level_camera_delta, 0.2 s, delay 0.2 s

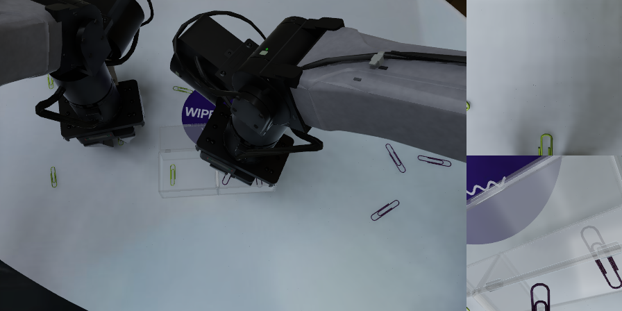R 0 524 182, -19 98 -2, 90 17 -41, 9. L -169 553 241, -2 100 -3, 97 2 23, 21. Camera 567, 0 93 36, 100 0 0

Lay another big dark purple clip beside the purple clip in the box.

R498520499506467498495 L501505504503500500501
